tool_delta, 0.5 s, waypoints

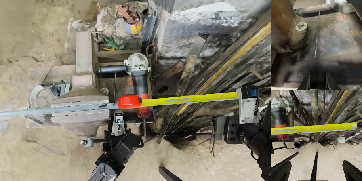R 285 595 65, -4 88 47, 100 2 4, 92. L -62 880 90, -13 56 82, 99 14 7, 27. Camera 896, 2 97 24, 100 -2 0

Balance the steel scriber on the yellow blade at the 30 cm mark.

R500500500 L514500516499501499499
